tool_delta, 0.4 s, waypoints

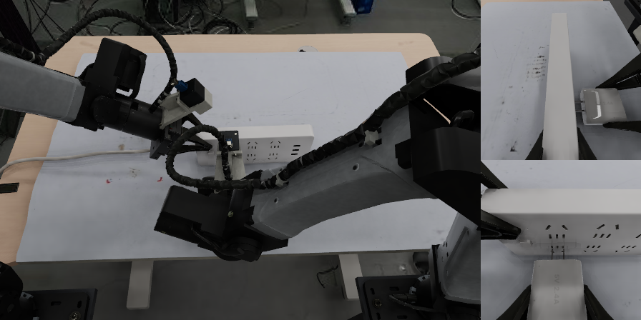R -7 530 298, -3 59 81, 100 -2 5, 48. L -54 497 362, 84 54 5, 6 0 -100, 26. Camera 566, 2 84 54, 100 -2 0

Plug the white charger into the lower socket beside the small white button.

R503499504500500500489 L497501501500499500488
